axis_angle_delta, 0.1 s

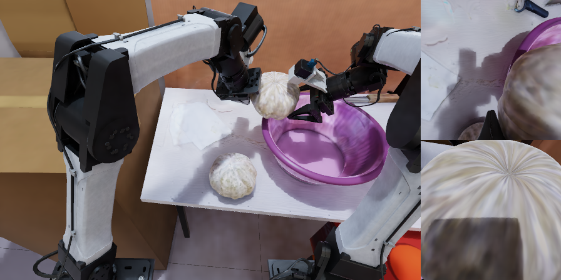R 386 -212 162, 28 69 -67, 96 -15 25, 84. L 388 -91 166, 27 -38 -88, -28 -91 30, 0. Camera -81 0 558, 64 1 -76, 1 -100 0

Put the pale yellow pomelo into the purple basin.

right position: -0.9 -2.1 4.4; rotation: 0.65 -0.76 -0.05 13.9; gripper: 8.4
left position: -0.6 -9.3 3.8; rotation: -0.43 -0.67 -0.61 13.7
